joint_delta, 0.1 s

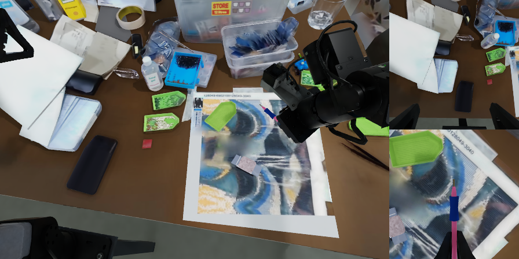R joints 25 96 64 -37 -8 -21, 325 -125 64, 25 28 -93, 74 -67 0, 8. L joints 12 77 99 -85 6 11, 275 356 294, 44 0 -90, 1 -100 0, 92. Camera 60 -5 540, 42 14 -90, 16 -98 -8

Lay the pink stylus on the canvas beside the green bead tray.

R476558493565519513492
